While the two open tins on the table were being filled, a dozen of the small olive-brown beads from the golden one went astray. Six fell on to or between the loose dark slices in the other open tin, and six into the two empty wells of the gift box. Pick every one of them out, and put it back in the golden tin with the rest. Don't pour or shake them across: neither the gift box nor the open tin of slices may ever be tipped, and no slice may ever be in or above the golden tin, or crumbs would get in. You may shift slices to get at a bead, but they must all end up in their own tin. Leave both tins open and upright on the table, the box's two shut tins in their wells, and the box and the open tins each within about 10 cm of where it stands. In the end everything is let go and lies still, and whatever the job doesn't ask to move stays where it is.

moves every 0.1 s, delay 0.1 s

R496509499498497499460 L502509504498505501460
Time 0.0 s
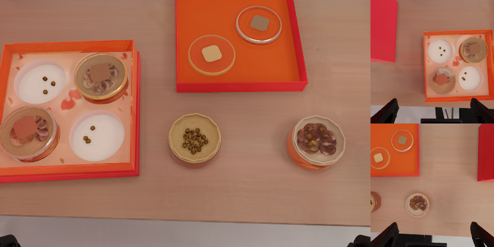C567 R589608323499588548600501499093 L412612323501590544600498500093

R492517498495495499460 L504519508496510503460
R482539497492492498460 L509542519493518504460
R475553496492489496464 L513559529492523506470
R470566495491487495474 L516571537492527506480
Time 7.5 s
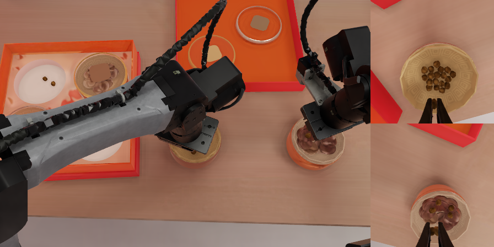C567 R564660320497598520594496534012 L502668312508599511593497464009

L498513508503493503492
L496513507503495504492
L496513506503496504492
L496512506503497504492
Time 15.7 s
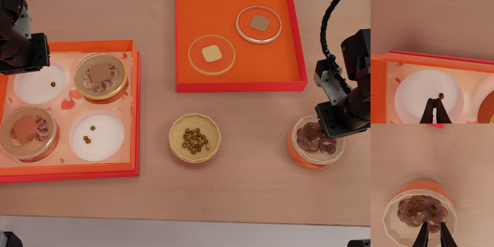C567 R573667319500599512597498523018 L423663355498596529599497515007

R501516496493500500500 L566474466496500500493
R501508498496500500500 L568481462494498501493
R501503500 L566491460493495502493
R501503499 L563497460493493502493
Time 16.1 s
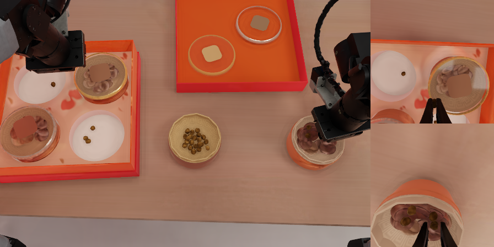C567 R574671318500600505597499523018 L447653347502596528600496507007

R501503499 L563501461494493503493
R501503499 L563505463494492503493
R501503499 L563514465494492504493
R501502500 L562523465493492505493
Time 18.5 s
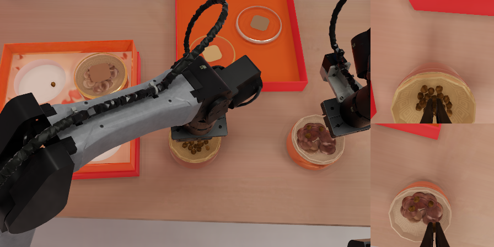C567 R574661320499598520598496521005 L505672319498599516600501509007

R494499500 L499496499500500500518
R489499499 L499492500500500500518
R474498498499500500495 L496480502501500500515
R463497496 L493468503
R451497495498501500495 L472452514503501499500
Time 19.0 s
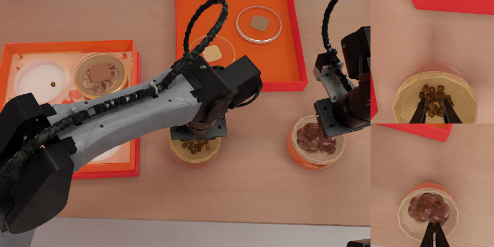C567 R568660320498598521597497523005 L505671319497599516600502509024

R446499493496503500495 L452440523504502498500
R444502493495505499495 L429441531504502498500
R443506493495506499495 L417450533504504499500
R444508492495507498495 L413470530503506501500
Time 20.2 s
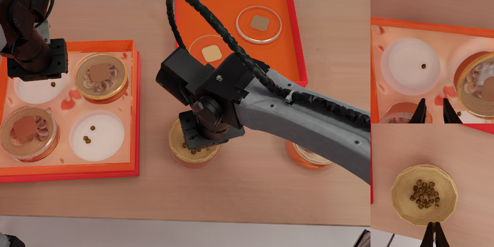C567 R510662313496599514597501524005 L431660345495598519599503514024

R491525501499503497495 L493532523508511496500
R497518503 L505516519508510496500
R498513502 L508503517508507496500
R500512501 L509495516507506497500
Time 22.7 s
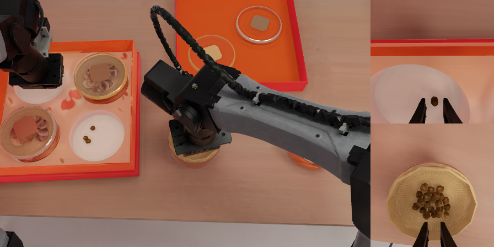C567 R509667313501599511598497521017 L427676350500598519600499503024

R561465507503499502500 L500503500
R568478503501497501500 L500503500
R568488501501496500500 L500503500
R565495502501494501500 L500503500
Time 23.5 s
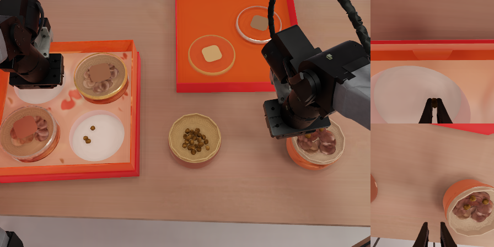C567 R552661317503599511599495514017 L427676350500598519600499503007

R535506507504491504500 L500482503505501500494
R520504507505492504500 L500470504509500500494
R510503507505492504500 L501459505512500500494
R501498506505493504500 L500462505511500500494
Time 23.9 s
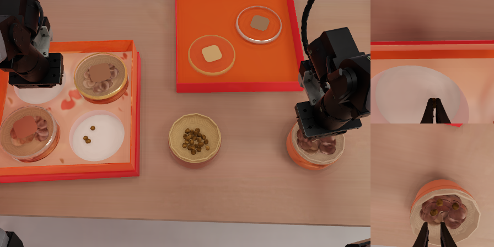C567 R565665318503599511599495516017 L427674350501598521600499503006

R497495505505495504500 L499473503508500500494
R496493505504497504500 L499486501504500500494
R496493504504498504500 L500491500
R497492503503498504500 L500491500
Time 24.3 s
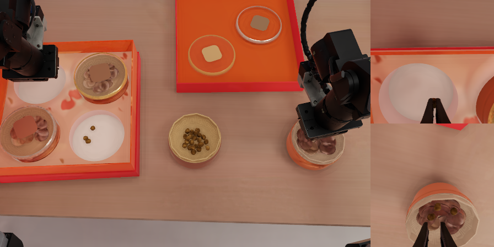C567 R565666319502599512598496520017 L427668352501596528600498503006

R497492502503498504500 L500491500
R497493502503498503500 L499491500
R498495501 L499493500
R498498501 L500496500
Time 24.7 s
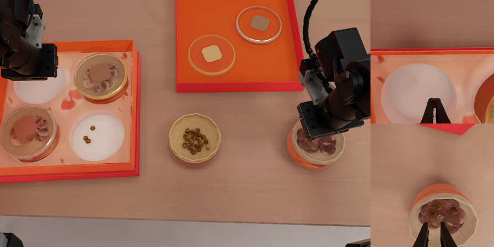C567 R565665319499599514598498521017 L427666352501596529600498502006

hold
hold
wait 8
R501509498496501499500 L503492497498500500494
R502517496492501498500 L507483495
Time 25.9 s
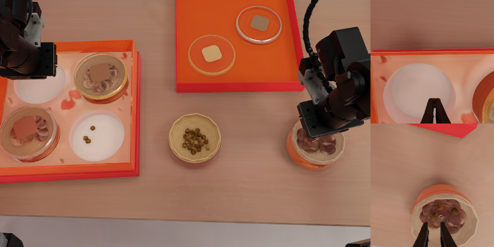C567 R564664320498599515598498522017 L427666352501595530600498502006

R502523494490501498500 L526473486497500500494
R502525493489501498500 L544465478
R502516495492501499500 L561467467498500500494
R501509497495501499500 L564473461497498500494
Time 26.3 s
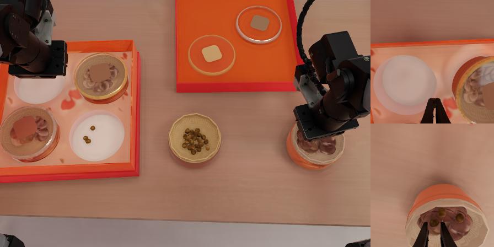C567 R565670318500600507598499522017 L437660348502596527600498498006

R501505498 L563484460496496501494
R501503498 L561491460495494501494
R501503498 L560496460496493502494
R501503498 L560498462497492502494
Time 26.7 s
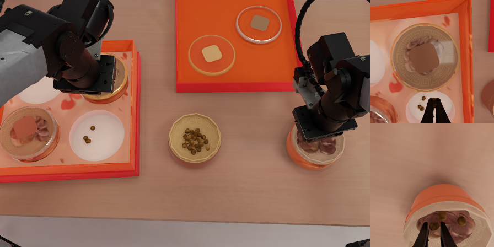C567 R565671318500600505598499522017 L461655335504597524600498493006

R501503498 L561506464496492502495
R501502499 L560513465496492503495
R501500499499501500482 L559521466496492503495
R501500499499501500482 L558525467496493503495
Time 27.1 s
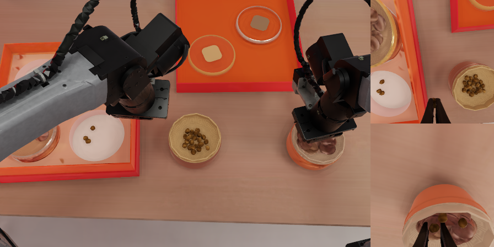C567 R565672318501600504598499522012 L484656322504598521600498492006

R500490502504501501494 L550530473497493503495
R499479505509501502494 L542535479498493503495
R498468507514501503494 L525533489499493502495
R498459508518500503494 L514529497500494501495
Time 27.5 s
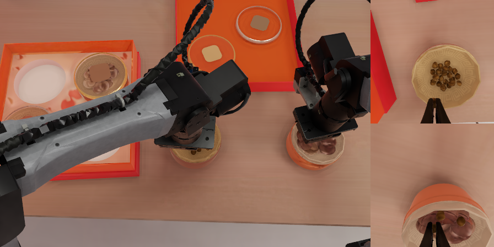C567 R565670318500600506598499521006 L501666311501599516600500493006

R498468506514500502494 L507517503501495500495
R499482503508500501494 L501511503501496501495
R499493502503500501494 L498510502500497502495
R499495502 L496510501499498503495
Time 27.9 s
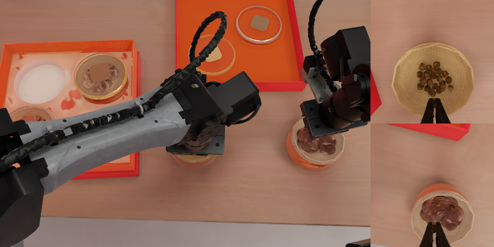C567 R565662319498598518598498521006 L505669311503598517600498495006

R499495502 L495510501499498504495
R499495502 L495510500499498504495
R499495503 L496509500499498503495
R499495502 L496505500
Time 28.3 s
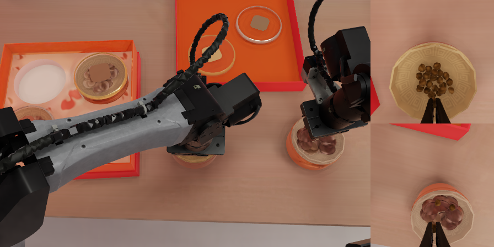C567 R565662319498598518598498521006 L505671311502599516600499496006

R499495502 L497502500
R499496502 L497501501
R499498502 L498500501
R499499502 L498500500
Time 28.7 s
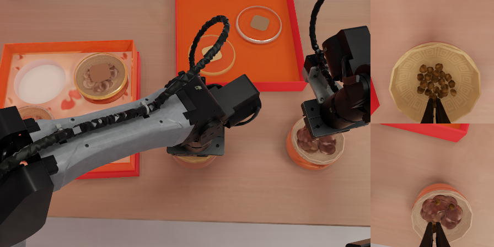C567 R565661319498598520598498521006 L505671311501599516600500497006

R499499502
R499499502
hold
hold
hold
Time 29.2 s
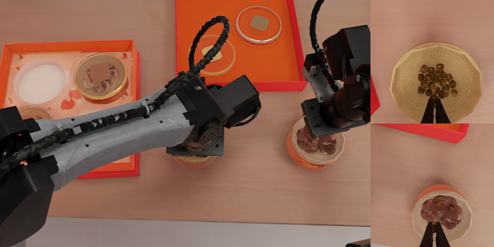C567 R565660320497598520598499521006 L505671311501599516600500497006

R493498501 L500496501500500500520
R486496501499501500494 L500493501500500500520
R468495501498503499494 L497480501501501500515
R453498499496504499494 L495467502
R441503498495506498494 L474450509502502498500
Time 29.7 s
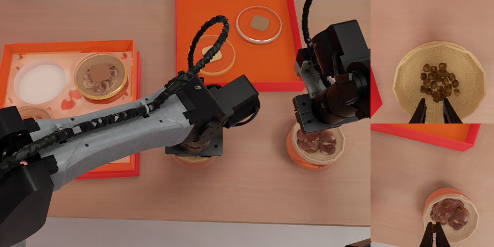C567 R557657321495597522598500522006 L503671311499599516600502497024

R438506497494508497494 L454437515502503497500
R437509499495510496494 L428444519502503497500
R438510500495511496494 L414460517501505498500
R440515500495512496494 L410491513499507500500
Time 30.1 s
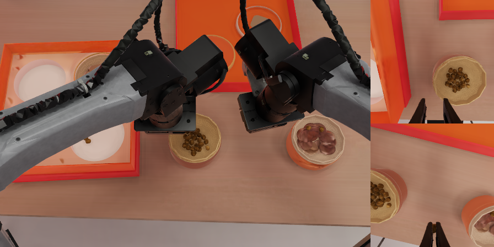C567 R533658321494598518598502522006 L488656318501598519600499501024

R441518500496511495494 L416509513498510499500
R451523499496511495494 L433525513499511497500
R460527499496510495494 L450533516502512495500
R480527499497509494494 L478531515505513493500
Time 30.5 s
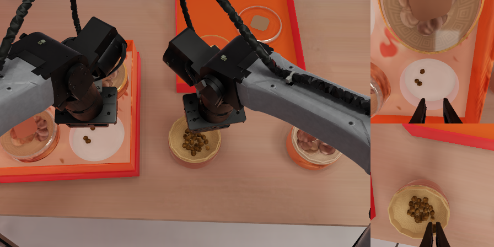C567 R511662321495599515599503516006 L455661320497599513600503503024

R492526499497507494494 L497526514507512493500
R501519499498505495494 L511509515508510492500
R503513500500503496494 L514498514508508493500
R503509501501502496494 L514493512507506494500
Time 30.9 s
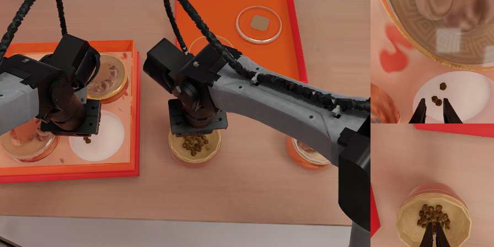C567 R506667321498599512600501509006 L448671321499599513600501496024

R503509501500501496494 L512493508505504495500
R504509500500500496494 L510494505504504495500
R504509500500500496494 L509494504503503495500
R504508500500500496494 L508494503502503496500
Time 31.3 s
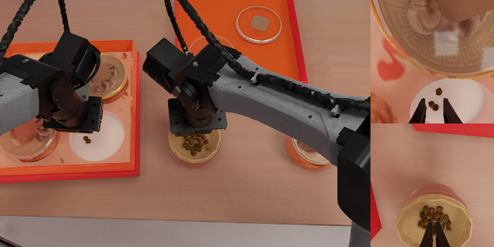C567 R506667321498599512600501508006 L450671323501599516600500494024

R503506499500500497494 L506495502502502497500
R502504499 L503496501
R502502499 L501497502
R502501499
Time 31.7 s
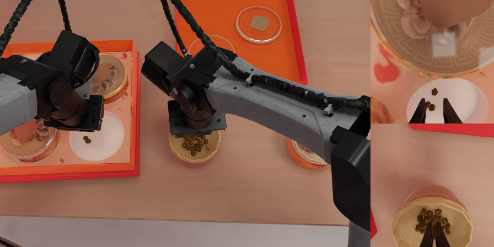C567 R506669321500599512600499508006 L451670324505598518600497492024

R502501499
R501501499
R501501499
R501501499
R501501499
R501501499
R501501499
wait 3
R501497499500500500514 L501509499497500502500
R501493499500500500512 L502517498494500503500
R503486499500500500509 L501523496491500504500
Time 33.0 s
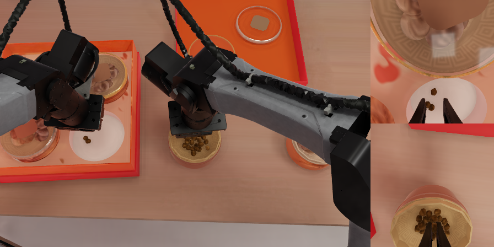C567 R507669321501599512600498508013 L451670324505598517600497492024

R505478500500501500500 L500523496491500503500
R521469502 L501513498495500502500
R535460504502503502500 L502505500
R555460504503503503500 L502502501
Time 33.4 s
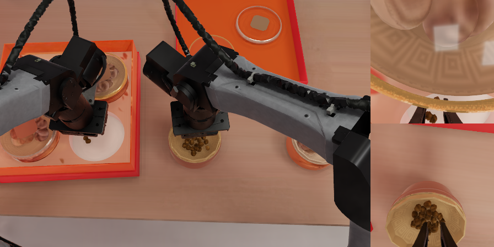C567 R510667320503599511600496507018 L451676322501600509600500492024

R568466501503502503500 L502502501
R572478499502501502500 L502502501
R569487499 L502502501
R566494500502498502500 L502502501
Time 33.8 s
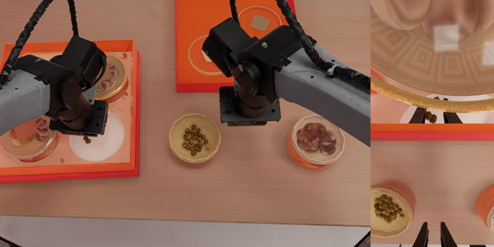C567 R533659322503599512600497499018 L451676322501600509600500492024

R564497501502497503500 L502502500
R561499503504496504500 L501502499499500500475
R559500505505496504500 L500502499499500500475
R550503506505495504500 L499492501503500499491
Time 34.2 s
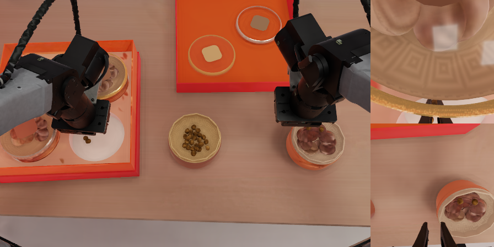C567 R557661321504599509600496494018 L452676322502600509600499491009

R542504507505494504500 L499482503506500498492
R525504508506494503500 L500470505510500496492
R514503507506494503500 L501459507514500494492
R503498507506495503500 L500465505512500495492
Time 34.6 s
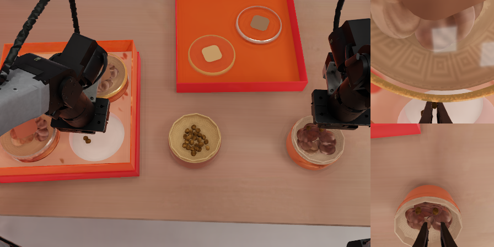C567 R573665321504600508600496492018 L452673323504599513600497491009

R498494508506495503500 L499478502508500497492
R497492507506497503500 L498491500503500499492
R497492506505498503500 L497495500
R497492505505498503500 L497495500
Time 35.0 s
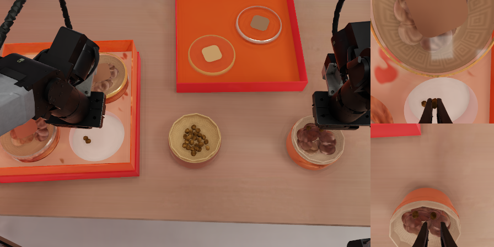C567 R573666322504599510600497495018 L453667325507598520599495490009

R498492504505498503500 L498495499
R498493503504498502500 L499495499
R499495502 L499495499
R499499501 L498497499
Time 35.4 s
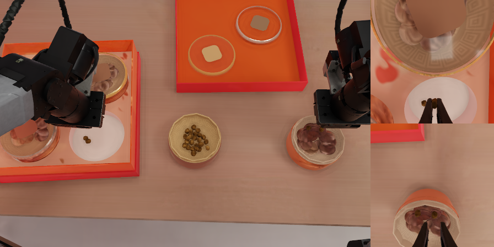C567 R573665323501599514600499496018 L453667325507597521599494490009

L498499499
hold
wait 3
R501508499496501500500 L501494499500498501492
R502516497493501499500 L502487499499497501492
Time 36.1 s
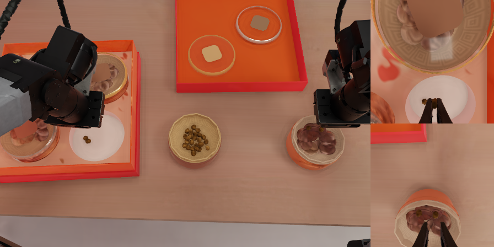C567 R572664323501599514600500497018 L453666324508597522599494490009

R502522496490501499500 L514475498499495501492
R501524495489500499500 L526463499500493501492
R501517496492500499500 L544467495500492501492
R501509498496500500500 L552480489497490502492
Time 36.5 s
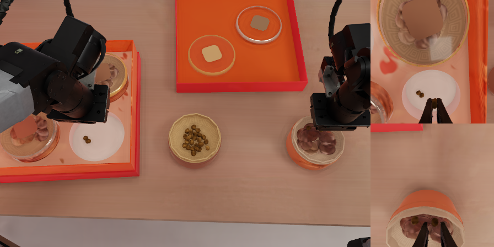C567 R573670322501600506600499497018 L459657324507597523599494491009

R501504500 L555498485494487503492
R501503499 L556507486494485504492
R500503499 L555513488496484504492
R500503499 L555516490498484503492
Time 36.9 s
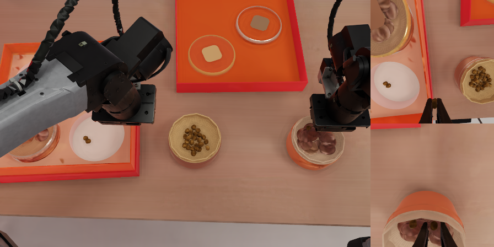C567 R573671322501600505600499497018 L479655320505598519600496496009

R500503499 L552523491499485503492
R500503499 L550527493499485502492
R500501499499501500482 L540531496499486502492
R500500500500501500482 L532532498500487502492
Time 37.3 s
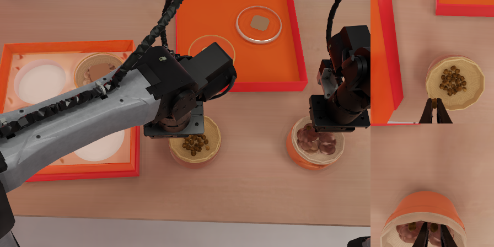C567 R573672321501600504600499497012 L497662316501599517600498505009

R500490502504501500495 L519527501500488502492
R500480505508501500495 L513522504501490501492
R500468506513501500495 L508513506502493500492
R500458508518501501494 L506507506502495500492
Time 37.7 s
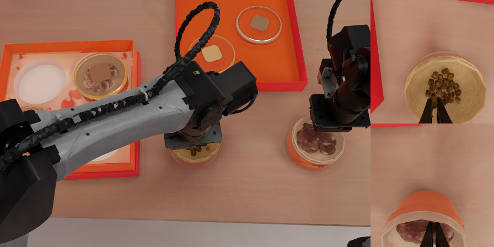C567 R573670322501600506600499497006 L502670315497599515599501514009

R500467506514501501494 L505505505502497500492
R500481503508501500494 L504505504502497501492
R500493501 L503505504
R500496501 L503505504
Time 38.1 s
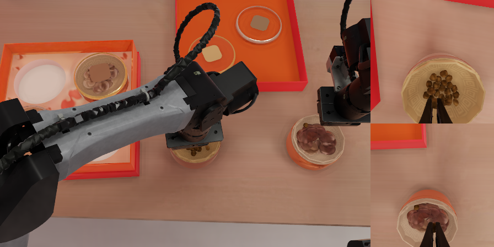C567 R573662323500598518600500497006 L503670315497599515599500516009

R500496501 L503505503
R500496501 L502503502
R500496501
R500496501
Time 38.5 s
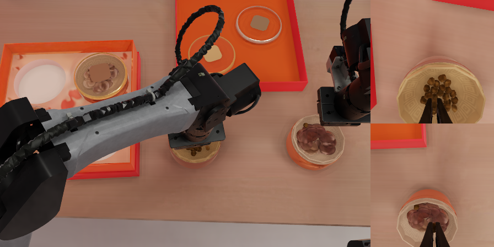C567 R573662323500598518600500497006 L504672316496599517598501518009

R500496501
R500496501
R500496501
R500498501
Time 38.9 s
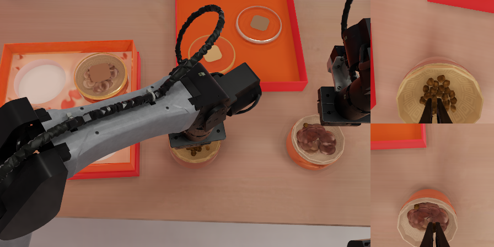C567 R573661323500598519600501496006 L504671316496598517598501518009

hold
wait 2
R491499500500499500495 L500497499499500500517
R483498500500497500495 L500493499499500500517
R461496497500495500495 L496481499500499499513
